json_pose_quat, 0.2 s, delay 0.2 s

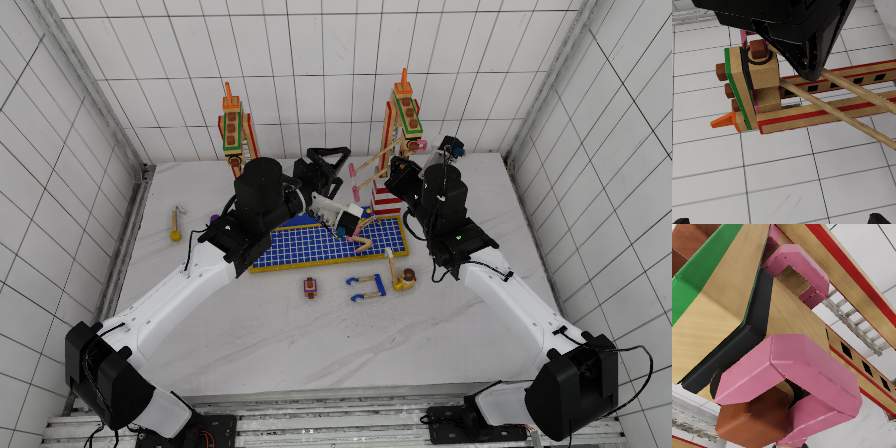R 444 -147 334, 95 26 -18, 6 -71 -70, 6. L 392 -28 378, 66 -74 -12, 1 17 -99, 76. Camera -99 -2 933, 55 -2 -83, -4 -100 0
{"right": {"position": [0.444, -0.147, 0.334], "rotation": [0.326, -0.742, 0.201, -0.550], "gripper": 0.006}, "left": {"position": [0.392, -0.028, 0.378], "rotation": [0.273, -0.227, 0.714, -0.604], "gripper": 0.076}}

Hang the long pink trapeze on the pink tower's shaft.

{"right": {"position": [0.444, -0.141, 0.334], "rotation": [0.327, -0.742, 0.200, -0.550], "gripper": 0.000}, "left": {"gripper": 0.077}}
